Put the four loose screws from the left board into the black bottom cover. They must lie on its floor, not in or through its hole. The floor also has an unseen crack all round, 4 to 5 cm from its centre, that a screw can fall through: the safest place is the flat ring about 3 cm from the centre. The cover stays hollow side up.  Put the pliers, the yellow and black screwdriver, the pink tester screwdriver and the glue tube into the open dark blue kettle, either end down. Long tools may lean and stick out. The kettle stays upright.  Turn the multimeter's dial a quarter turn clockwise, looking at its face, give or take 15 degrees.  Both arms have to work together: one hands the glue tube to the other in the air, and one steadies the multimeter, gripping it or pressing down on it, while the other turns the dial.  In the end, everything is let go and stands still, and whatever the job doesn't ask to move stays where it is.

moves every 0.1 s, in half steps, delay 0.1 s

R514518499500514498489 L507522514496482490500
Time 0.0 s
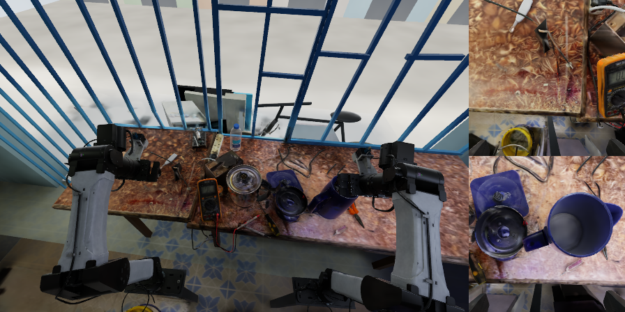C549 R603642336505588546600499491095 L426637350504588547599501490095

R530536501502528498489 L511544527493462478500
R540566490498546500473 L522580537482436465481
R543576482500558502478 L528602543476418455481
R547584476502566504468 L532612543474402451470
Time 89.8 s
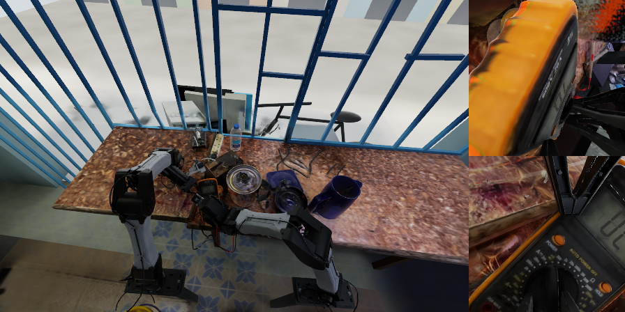C549 R476700345463569562558465574025 L468691357566571477551434445000

R500502504 L496524498500502506500
R500504504 L494522500500502508500
R500504504 L492522500500502508500
L492522500500502508500
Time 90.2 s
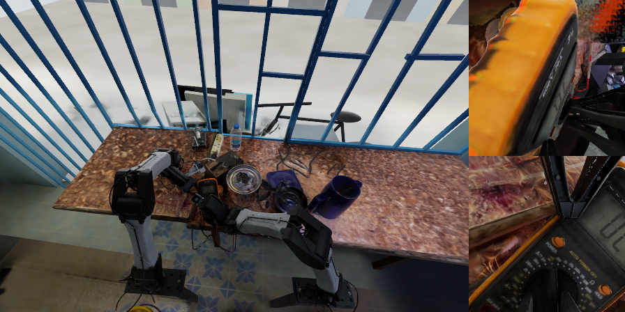C549 R475700345462569562557465575025 L468691357567570477551434445000

R502504502 L492522500500502508500
R502504502 L492522500500502508500
R504504502 L492522500500502508500
R504504502 L492522500500502508500
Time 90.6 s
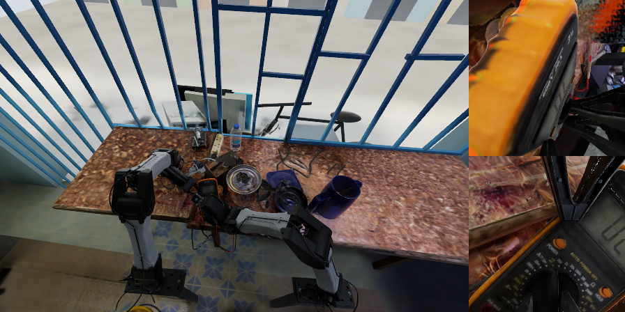C549 R475700345461569561556465575025 L468691357567570477551433445000

R504504500 L492522500500502510500
R504504500 L492520500500502510500
R504504502 L492522500500502510500
R504504500498502498484 L492522500500502510500
R504504500498502498484 L492520500500502510500
R504504500500502498492 L492520500500502510500
R500506494 L492520500500502510500
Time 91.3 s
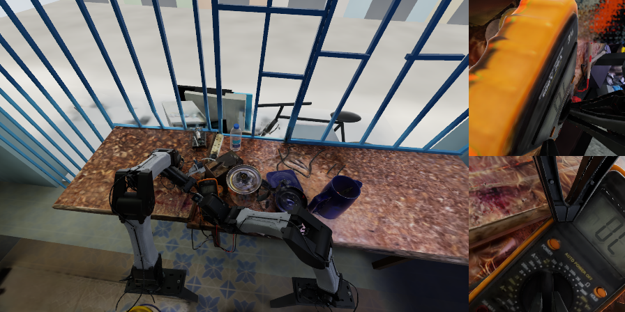C549 R476700346462568562557464574010 L468691357567570477551433445000

R500506494 L492520500500502510500
R500506494 L492520500500502510500
R502506498498500498491 L492520500500502510500
R506504500500502496491 L492520500500502510500
R508502502500514502492 L492520500500502510500
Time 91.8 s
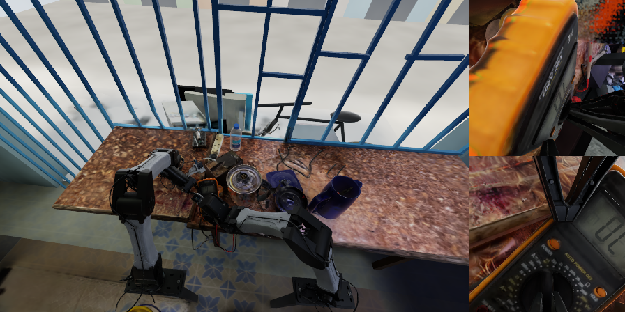C549 R476700346462568562557464574010 L468691357567570477551433445000

R510502502500524506492 L492520500500502510500
R512502499497538512492 L492520500500502510500
R516504499495550518492 L492520500500502510500
R518504499493560522492 L492520500500502510500
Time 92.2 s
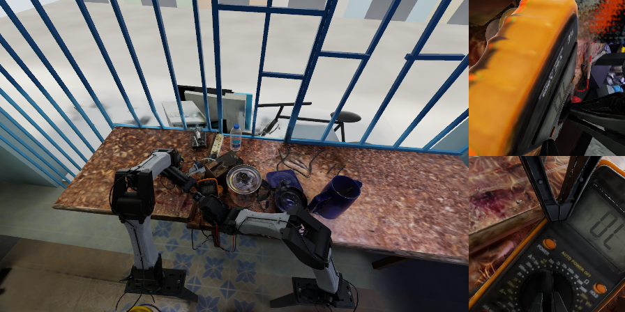C549 R476700346465567566568470567010 L468691357567570477551433445000

R522506499493566524492 L492520500500502510500
R522508497491568524492 L492520500500502510500
R524510497491568524492 L492520500500502510500
R526510495491568524492 L492520500500502510500
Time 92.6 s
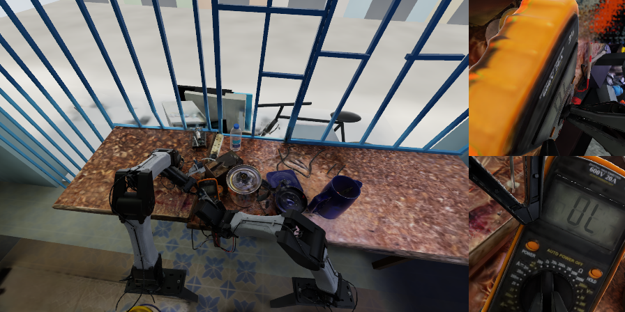C549 R476700346477565573590486541010 L468691357567570477551433445000

R526510493491566524492 L492520500500502510500
R526512493491564524492 L492520500500502510500
R528512491489564523492 L492520500500502510500
R528512491489562523492 L492520500500502510500
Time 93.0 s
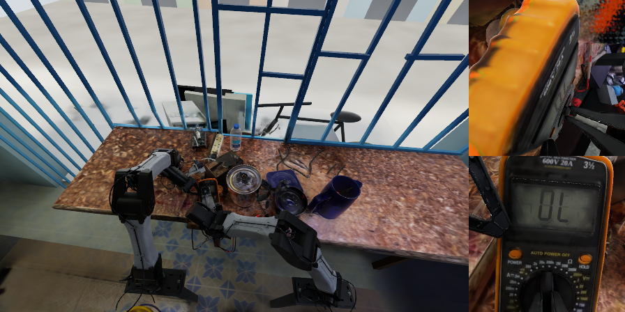C549 R477700346487565575599501516010 L468691357567570477551434445000

R525512489489560521492 L492520500500502510500
R525512487491558520492 L492520500500502510500
R523512485491556520492 L492520500500502510500
R523510487491554520492 L492520500500502510500
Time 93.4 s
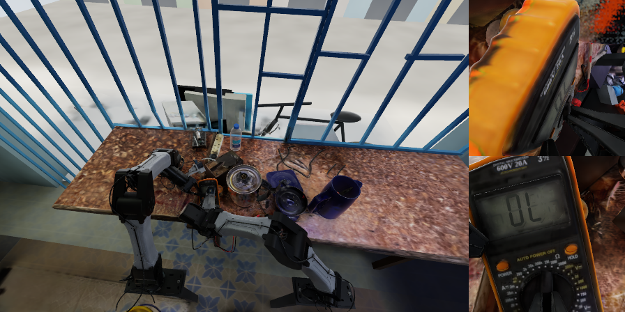C549 R477700346499567574598516487010 L468691357567570477551434445000

R521510487491554520492 L492520500500502510500
R519508487491550518492 L492520500500502510500
R517508485491546518492 L492520500500502510500
R510506490493542522492 L492520500500502510500
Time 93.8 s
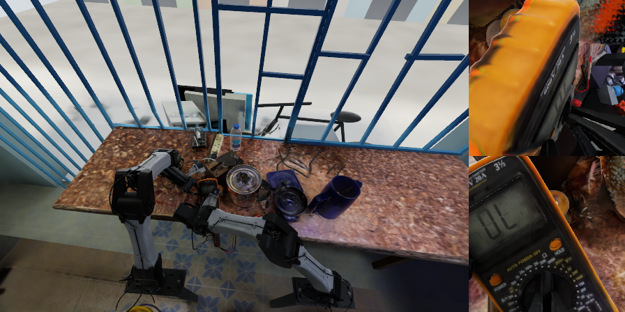C549 R477700345508570571587530461010 L468691357567570477551434445000

R500502492495540526492 L492520500500502510500
R500502492497528518492 L492520500500502510500
R500502492499518512492 L492520500500504510500
R500502492498508506492 L492520500500502510500
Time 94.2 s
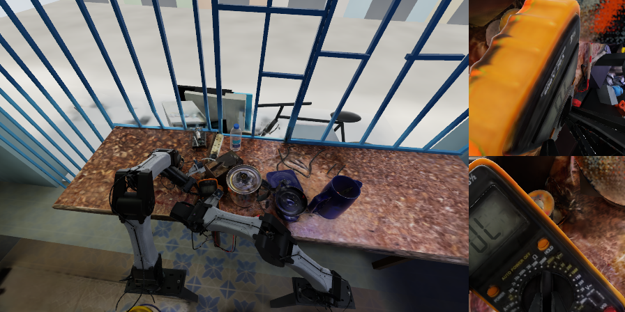C549 R477701345512571569579536450010 L468691357568570477551433445000

R498502492498506504492 L492520500500502510500
R498502494498504502516 L492520496498504510500
R498502494498502502516 L492518492496504510500
R500496492500500500513 L491506488492502510500
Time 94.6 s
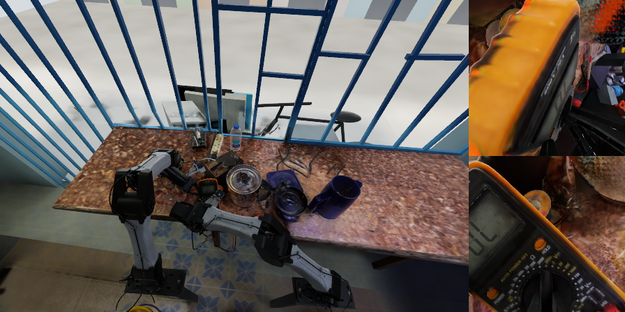C549 R477701344513572568577536447024 L468691357568570477551433445000

R498488492 L489492485490504510500
R499476488502496502500 L487474485490504510500
R503464484502496504500 L485454483488504511500
R507448476504494504500 L484434497496502506500
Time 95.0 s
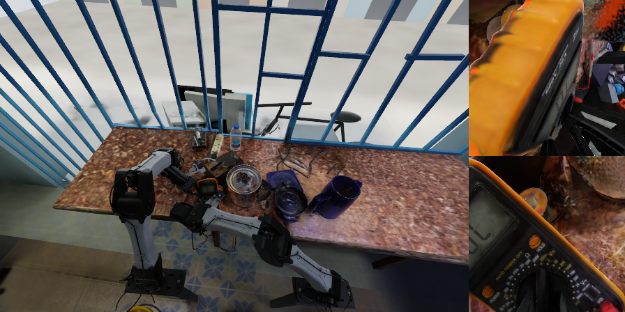C549 R478702343513572568577536447024 L467691357563574475553436445000

R507428472504492508500 L486414511504500500500
R505426478504494508500 L494426504
R501430482504494508500 L498444494
R498438494506496508500 L501460482496500494500
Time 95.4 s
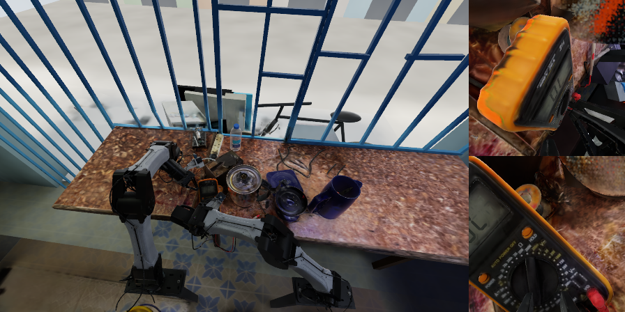C549 R478699340511573567577536448024 L465685360562575477554439442000

R502444498506498506500 L503464484496500494500
R502444500508498506500 L503464486498500494500
R502444500508498506500 L503464488498498494500
R500448502508498506500 L504466490500498494500
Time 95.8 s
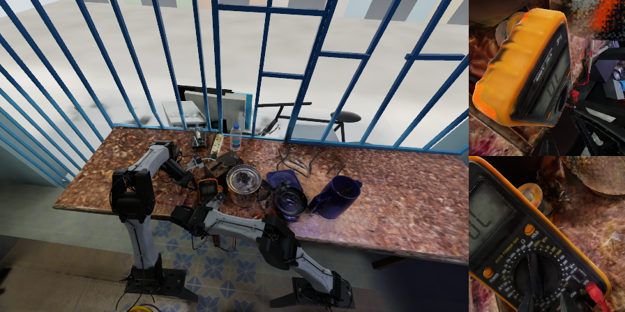C549 R478696340509573568577538449024 L465685358561575475554437444000

R498460502506498504500 L504468494502498494500
R500480502 L506472496502498494500
R502496502 L506478500
L504488502
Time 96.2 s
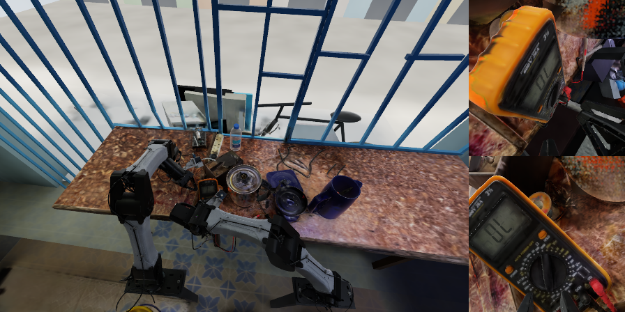C549 R478692339508572569577540450024 L465681358563574476553437444000

hold
hold
hold
hold
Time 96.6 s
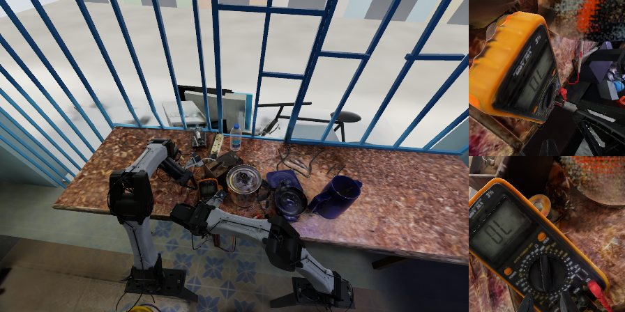C549 R478692340508571569577540450024 L466680358564573476553436444000

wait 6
R514496497494490498500 L473520513507486522514
R528488493486480495500 L445536527512472541505
R557476487479468489509 L423546530511446558506
R571458487477460489509 L414550534509426564500
R588456490478454491511 L422560540507408562512
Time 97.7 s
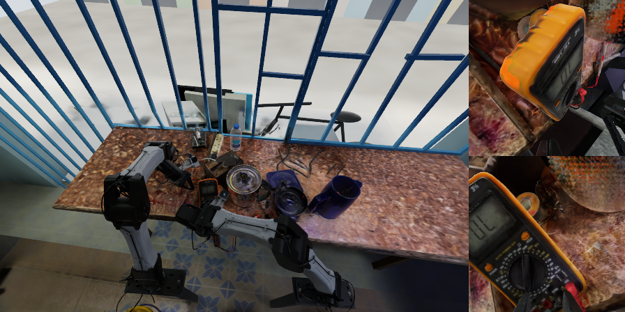C549 R487691337507576565586528458033 L458685360552585489573450454008

R590466490480450491506 L434566549509398558508
R590484488482446491509 L456572552510392546509
R587494486484444493506 L477570553516390537505
R587502484488444495508 L504560532513398525500
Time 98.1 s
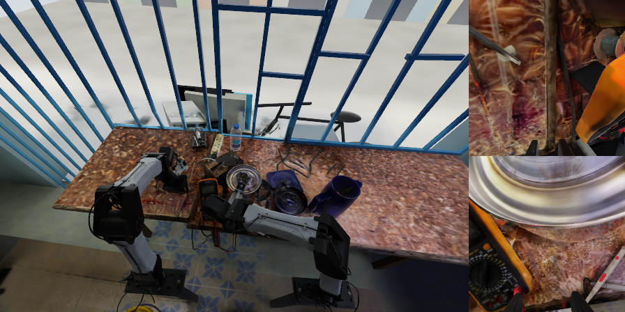C549 R509686335500582557596516478045 L449698362528596509596472500020

R587504484492444498505 L521550515511404515500
R585516480496442498500 L515528517510428508500
R583526478498442498500 L501512524510452506500
R581544474500442496500 L491500530512470505500
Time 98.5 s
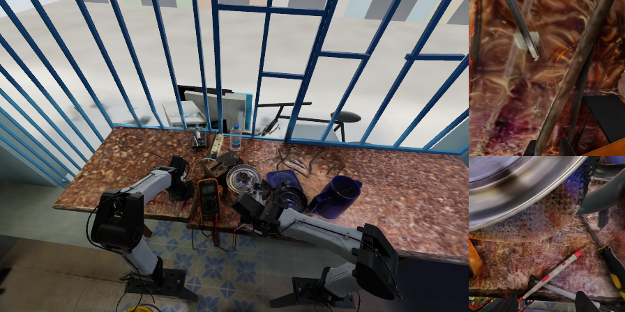C549 R526689332493584553599510497048 L452702361522596516593474527020

R579556470500444494500 L489500523510482508500
R571564471500448492500 L489502517508488508500
R561562473502452494500 L489502513508492508500
R549556478502458494500 L492502508506496506500
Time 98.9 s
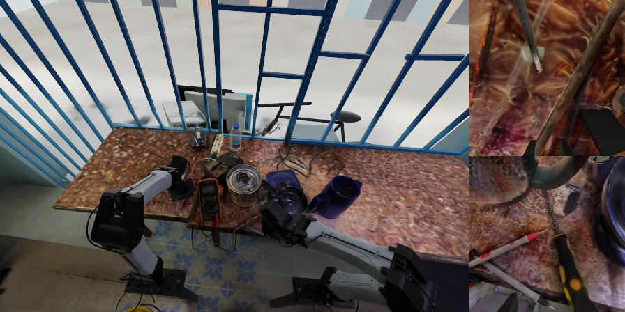C549 R546701325490587548598500520048 L450702363519596520591475533020

R543550480502464496500 L496502504504498504500
R516528491502474500500
R496512498502482506500
R480500505502488510500
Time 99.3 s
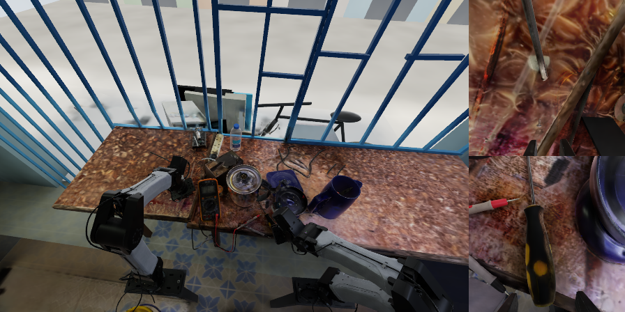C549 R552706323491588546595494530048 L449702364517596522591476534020

R482500505503494512500 L502500498
R484500503501496512500
R486502503500498510500
R490502500500498508500
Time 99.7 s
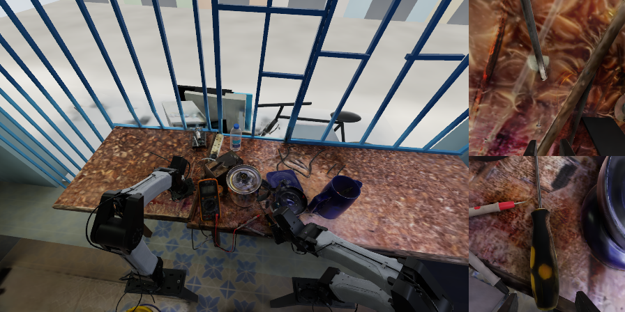C549 R550706323487587547594497533048 L450702364517596522591476533020

R494500500500500506500
hold
hold
hold
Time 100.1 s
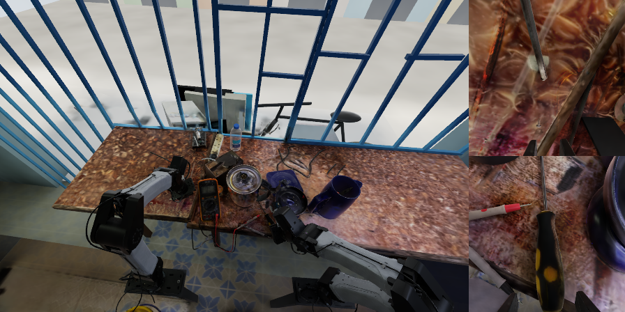C549 R549705324485587547594499533048 L450702364517596522591476533020

hold
hold
R496508504502496504500 L502504496498508500500
R490516508506494508500 L502508494496516500500
R494530504506490506500 L500514496496526502500
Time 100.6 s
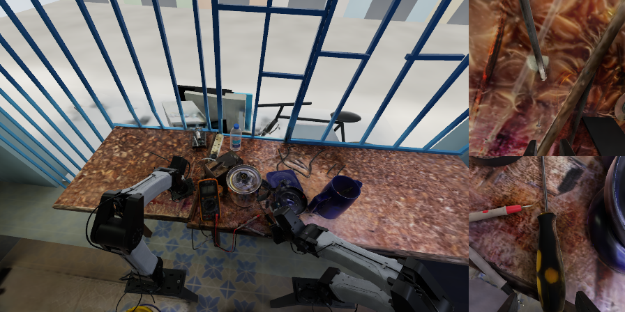C549 R549707324483586547594500534048 L450702363518596522593476529020

R498536502504488504500 L496518500494534504500
R500538502502490500500 L498518502494528504500
R500540502502492498500 L498516504494518502500
R500538498500492496500 L498510504496508500500
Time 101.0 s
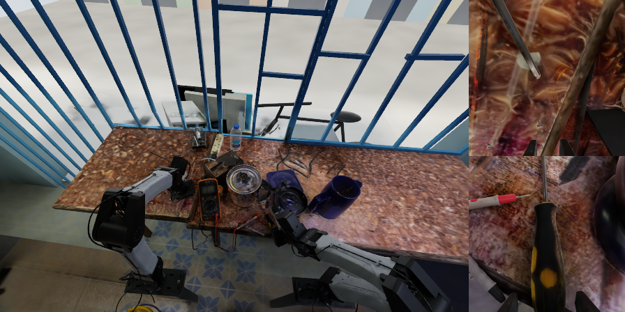C549 R550713323482586547593500537048 L451704363518597518596479518020

R502536496498494496500 L498508506
R500522498 L498514506
R498512500 L498520506492500498500
R498506502 L498526504490500498500
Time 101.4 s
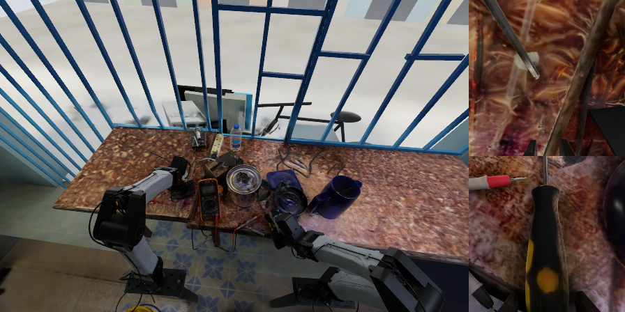C549 R551717323482586547592499538048 L451705363518597516596479517020

R500506500 L500528506490500500500
R502508498 L500528504490498500500
R502508498 L500526502492498500500
R502508498 L498518502494498500500
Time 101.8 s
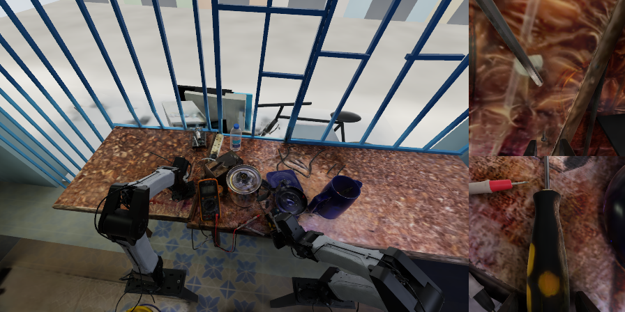C549 R551717323481586547592499539048 L451709363518598513596480517020

R502506498 L498512502
R502506496 L500508504
R504506494 L500508504
R504506494 L500508504
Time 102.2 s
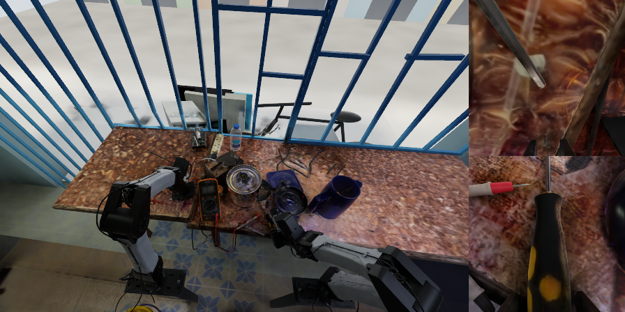C549 R550717323481586547592499539048 L451709363518598512597480517020

R504506494 L500508504
R504506494 L500506502
R504504494 L498504502
R504504494 L498504500
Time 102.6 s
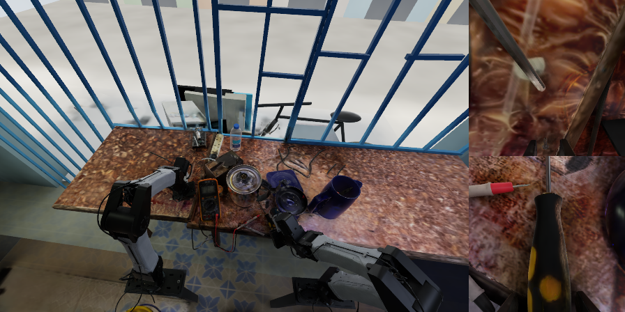C549 R550717323481586547592499539048 L451710363518598512597480517020

R504504494 L500504500
R504504494
R504504494
R504504494 L500504498
R504504494
R506504494
R506504494
R504504496
R502502496
R504504496
R504502496
R504504496
R502504496
R502504496
R504502498
R504502498
R502502496
R502502496498500498476 L500504500500500500487
R502502496498500498476 L500504500500500500487
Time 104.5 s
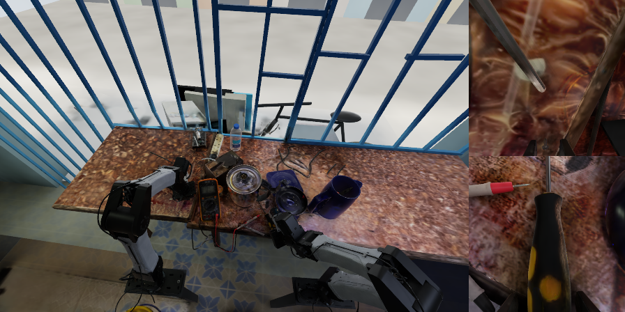C549 R550717323480586546592500539034 L450710364518598512596480518009

R506502500500502498487 L500502498500500500494
R506502500 L502500496
R504502500 L502500496
R504502500
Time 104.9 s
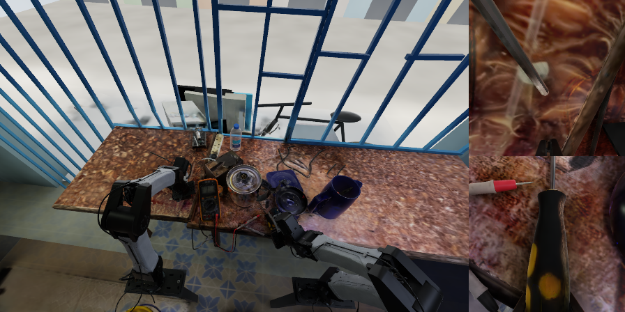C549 R550717323480587546592500539030 L450710364518598512596480518005

R506502500500502498472 L500500496498500498495
R506502502 L500500496498500498495
R504502500
R504502500 L502500496
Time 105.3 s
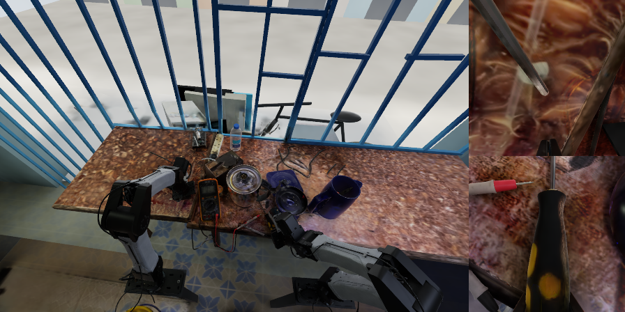C549 R550717323480587546592500539029 L450710364518598512596480518004

R504502500 L502500496
R506504498 L502500496
R508506496498500496490 L502500496
R511504487 L502490496502502500497
R517504481498502494490 L500480496506500500497
R521502473498502494490 L500460498512500499497
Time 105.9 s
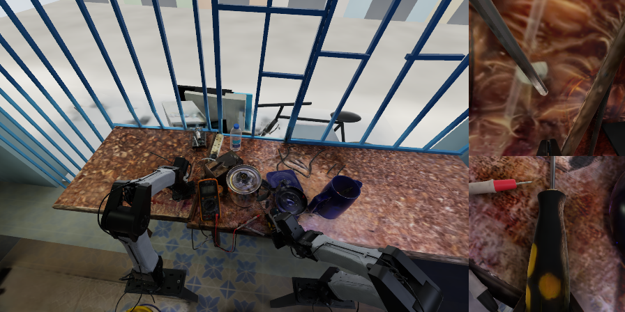C549 R551717322481587546592500539029 L450710364518598512596480518004

R521500469 L498438500518500497497
R516496467 L498438504518500499497
R513494469 L499444512518500499497
R509492474 L499460512514500501497
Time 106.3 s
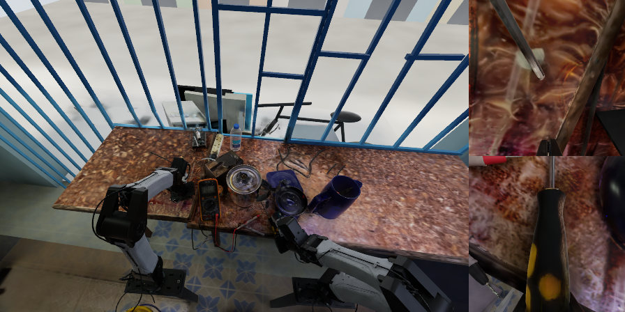C549 R555717317485588545592496539029 L451706362520597516596477517004

R505490476 L496470510510500502497
R503488478 L496470510510500502497
R501486480500500506490 L497470512510500502497
R499482482 L497472512510500502497
